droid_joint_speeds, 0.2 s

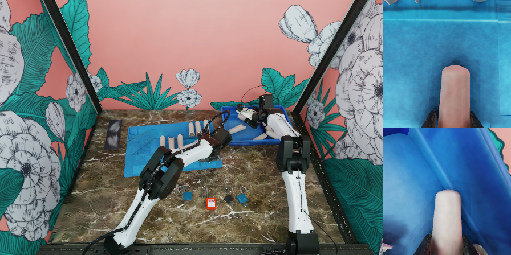R joints 0 156 137 -34 -14 -58, 657 -256 23, 58 26 -77, 76 -51 40, 29. L joints -44 137 108 -44 -20 -47, 420 -16 20, 44 6 -90, 11 -99 -1, 32. Camera -119 64 891, 64 -1 -77, -1 -100 1

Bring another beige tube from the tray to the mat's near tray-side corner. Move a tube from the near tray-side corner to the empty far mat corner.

[0.01, -0.01, -0.03, 0.03, 0.02, 0.03, 0.93, 0.00, 0.00, 0.00, -0.01, 0.00, 0.00, 0.92]
